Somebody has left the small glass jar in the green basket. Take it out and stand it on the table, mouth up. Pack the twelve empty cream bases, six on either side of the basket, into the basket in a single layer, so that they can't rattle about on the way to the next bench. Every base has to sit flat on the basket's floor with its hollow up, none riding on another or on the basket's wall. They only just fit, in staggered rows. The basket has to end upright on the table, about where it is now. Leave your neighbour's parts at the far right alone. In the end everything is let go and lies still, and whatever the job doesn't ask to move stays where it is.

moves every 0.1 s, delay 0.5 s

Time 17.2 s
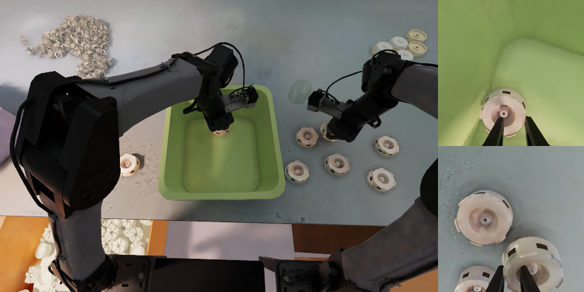C565 R578634322494598518561489579018 L503634331533593515530504405026

R452450495512492502490 L410490482505483505500
R452448498512492502490 L411498481503482506500
R450449500513491503490 L411502479502480506500
R447452501512491504490 L411504480502478506500
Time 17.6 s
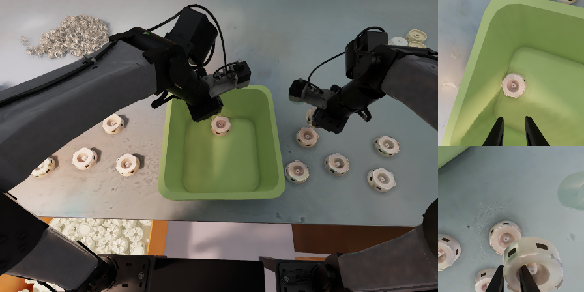C565 R560621323491596528546479586018 L487610327538587532539517409026

R445461498509490504490 L412509478500476506500
R444468497507490504490 L414513477498475506500
R449489498501491502490 L415516476496474506500
R454510500496493500490 L416517475495474505500
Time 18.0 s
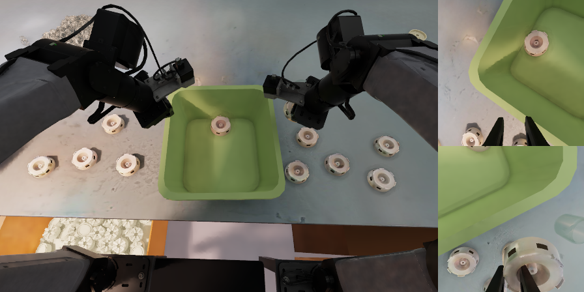C565 R544613323486594532534474590018 L461611323529588538554518418026

R473537503489497496490 L416517475493474504500
R489551504485501494490 L417518475492473504500
R503550506486505494490 L418523475490474502505
R507546508488506495490 L418525475489475501505
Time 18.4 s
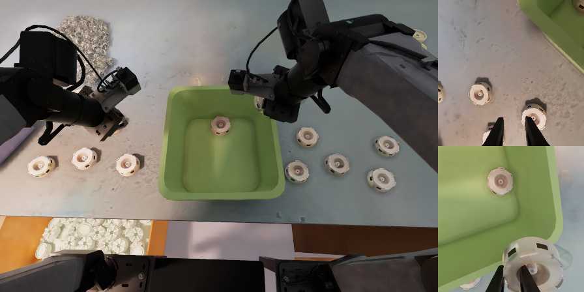C565 R524605322477591534519469593018 L432616318514590541575517436026

R508536507491506496490 L420520479491477501500
R507530508493505496490 L423514484493480502500
R506522509495505497490 L442517489493486500500
R506517509496505498490 L459522492492491499500
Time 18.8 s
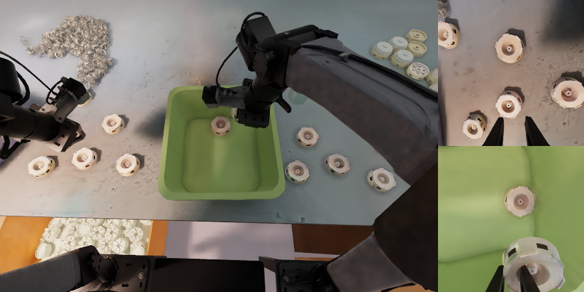C565 R516622322482597517512485598018 L404623310501594535591513461028

R507513508497505498490 L478524496493496498500
R507510507498505498490 L488521498493499498500
R507504507499505499490 L492510500496499500500
R506499507501505499490 L492501501
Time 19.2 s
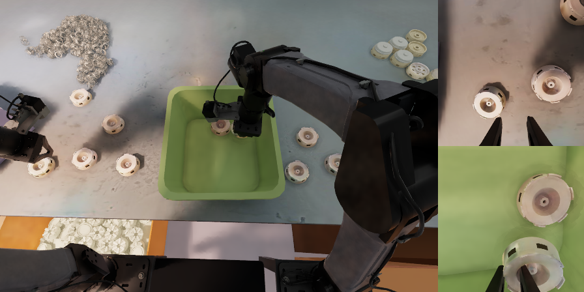C565 R517636321487599504511497599018 L379632303497597525598508484030

R506495507502505500490 L493495500500499503500
R506494507502505500490 L493494500500499504500
R506494507502505500490 L493494500500499504500
R506494507502505500490 L493494500500499504500
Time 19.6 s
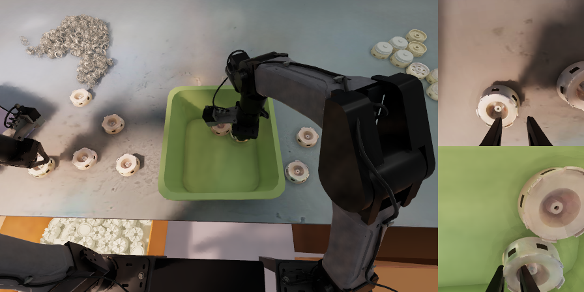C565 R517642322489599500511502599018 L376641302502599517599500487030

R506494507502504500490 L494494501500499503500
R504494505502503500490 L495495501
R502495503 L496496501
R500496501 L499498500
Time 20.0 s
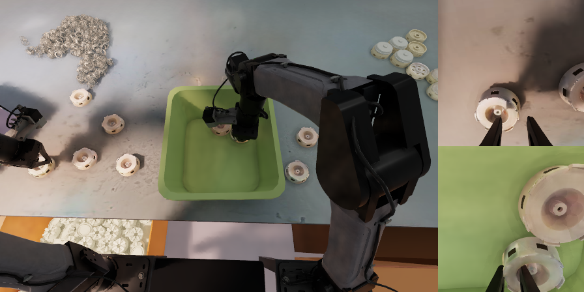C565 R517642322489599499512502599018 L376641302502599517599500487030

R500496501 L499498500
R500496501 L500498500
R500496501 L500498500
R500496501 L500498500
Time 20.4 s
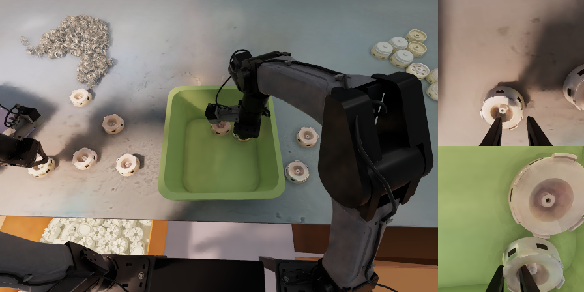C565 R518642323489599500516501599018 L374640302500599516599503487030

R500497501 L500498501
R500497501 L500498501
R500497501 L500498501
R500497501
R500497501
R499499502 L501504496499499499500
R499502503 L501510492498499497500
R498504506 L502516491496499496500
R497506509 L504522491495499495500
R496508511 L507526493494500494500
